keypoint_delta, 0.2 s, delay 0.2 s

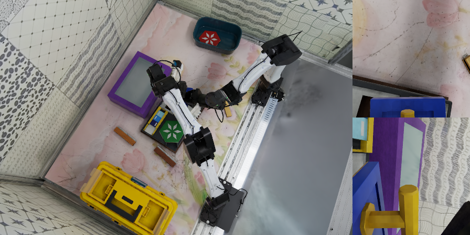R 23 1049 435, -90 32 29, -32 -94 6, 11. L 24 1032 477, 42 79 45, 90 -31 -30, 27. Camera 1189, 0 95 31, 100 0 0

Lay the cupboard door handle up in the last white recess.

R500500500497490501503510499 L500508505493504499501501495
